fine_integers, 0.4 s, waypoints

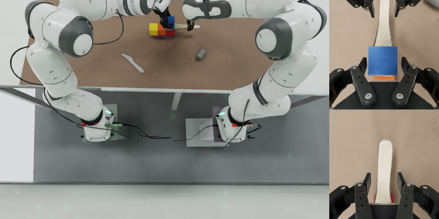R 509 -133 78, 0 0 -100, -100 -2 0, 51. L 509 -17 105, 1 -42 -91, -100 -1 -1, 70. Camera -216 12 1028, 22 -1 -97, 1 -100 1
50906,-13347,7840,22381,-22002,-4,5100,50894,-1746,10496,19870,-19781,4455,7033

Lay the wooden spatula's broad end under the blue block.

50721,-13406,10816,22464,-21860,87,5073,50904,-717,13885,19776,-19704,4579,7000
